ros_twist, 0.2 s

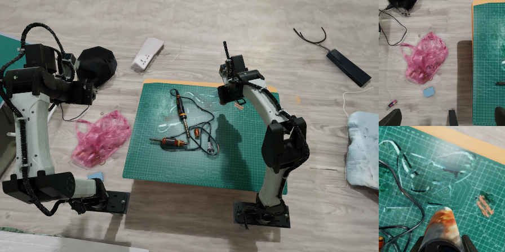R 439 -150 132, 36 15 -92, 37 -93 -1, 37. L 280 358 302, 46 0 -89, 2 -100 1, 94. Camera -133 -30 942, 46 2 -89, 8 -100 2

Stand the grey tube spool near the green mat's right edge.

right_twist: {linear: {x: 0.048, y: -0.233, z: -0.006}, angular: {x: -0.01, y: 0.00, z: -0.35}}
right_gripper: {position: 0.000}
left_twist: {linear: {x: 0.000, y: 0.000, z: 0.000}, angular: {x: 0.00, y: 0.00, z: 0.00}}
left_gripper: {position: 0.094}
